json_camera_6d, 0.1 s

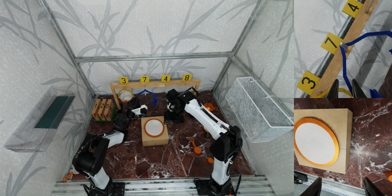R 147 159 765, -20 66 72, 98 7 20, 63. L -63 10 790, 39 -84 38, 54 54 65, 22. Camera 869, -3 -65 -76
{"right": {"position": [0.147, 0.159, 0.765], "rotation": [-0.079, -0.747, 0.660, 0.977, 0.073, 0.199], "gripper": 0.063}, "left": {"position": [-0.063, 0.010, 0.790], "rotation": [0.751, 0.046, -0.659, 0.537, 0.539, 0.649], "gripper": 0.022}}

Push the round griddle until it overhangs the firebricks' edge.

{"right": {"position": [0.145, 0.158, 0.765], "rotation": [-0.073, -0.753, 0.654, 0.978, 0.074, 0.194], "gripper": 0.064}, "left": {"position": [-0.066, 0.012, 0.792], "rotation": [0.749, 0.041, -0.662, 0.540, 0.542, 0.644], "gripper": 0.023}}
